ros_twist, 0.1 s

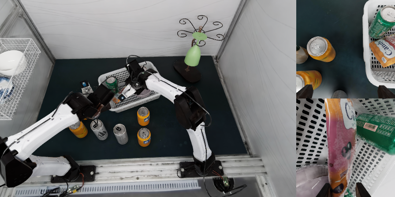R 427 32 116, 43 35 -83, 52 65 55, 30. L 264 194 204, 60 25 -76, 37 -93 -1, 85. Camera -151 -40 892, 54 -2 -84, -4 -100 0

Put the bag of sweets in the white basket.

right_twist: {linear: {x: -0.047, y: -0.028, z: 0.075}, angular: {x: -0.01, y: 0.03, z: 0.01}}
right_gripper: {position: 0.030}
left_twist: {linear: {x: 0.000, y: 0.000, z: 0.000}, angular: {x: 0.00, y: 0.00, z: 0.00}}
left_gripper: {position: 0.086}
